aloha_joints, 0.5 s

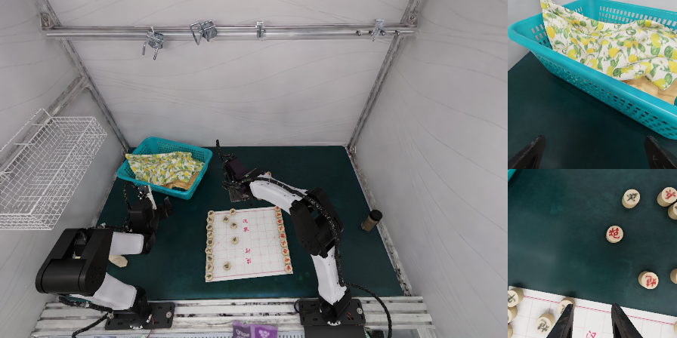R joints 39 117 91 -36 10 23, 404 -9 91, 46 15 -88, 25 -97 -4, 35. L joints -1 89 21 43 -13 -7, 376 330 79, 88 21 -42, 24 -97 1, 93. Camera -127 -52 872, 64 -1 -77, -2 -100 0
[-0.022, 1.546, 0.359, 0.744, -0.232, -0.117, 1.00, 0.676, 2.038, 1.581, -0.636, 0.171, 0.395, 0.37]

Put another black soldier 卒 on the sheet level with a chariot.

[-0.022, 1.546, 0.359, 0.744, -0.232, -0.117, 1.00, 0.576, 2.194, 1.781, -0.616, 0.106, 0.228, 0.37]
